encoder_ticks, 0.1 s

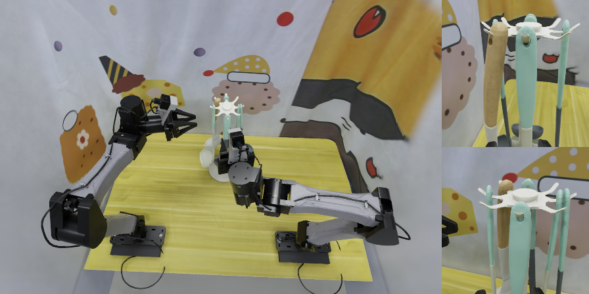R joints 79 70 62 -2 64 9, 209 -16 372, 96 25 -9, 25 -97 1, 33. L joints -10 72 56 9 68 7, 298 104 352, 22 -97 -6, -98 -22 0, 30. Camera -165 0 926, 54 1 -84, 4 -100 1
2942,2847,2752,2027,2777,2154,33,1937,2863,2684,2154,2819,2123,30

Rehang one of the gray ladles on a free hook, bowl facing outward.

2927,2863,2767,2028,2777,2153,34,1937,2863,2683,2154,2819,2123,30
